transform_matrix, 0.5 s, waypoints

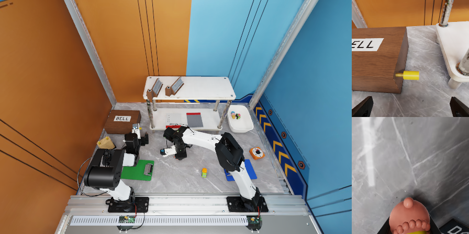R 260 38 20, 1 0 -100, 99 12 1, 37. L 389 306 80, 93 8 -37, 5 -99 -9, 96. Camera -143 75 863, 65 -1 -76, -1 -100 1
right matrix: -0.118 0.993 0.008 0.260 0.993 0.118 -0.003 0.038 -0.004 0.008 -1.000 0.020; gripper: 0.037
left matrix: 0.374 0.049 0.926 0.389 -0.064 -0.995 0.078 0.306 0.925 -0.088 -0.369 0.080; gripper: 0.096

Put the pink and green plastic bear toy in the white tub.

right matrix: -0.129 0.992 0.008 0.260 0.992 0.129 0.005 0.036 0.004 0.009 -1.000 0.038; gripper: 0.000
left matrix: 0.373 0.049 0.926 0.389 -0.064 -0.995 0.078 0.306 0.925 -0.088 -0.368 0.081
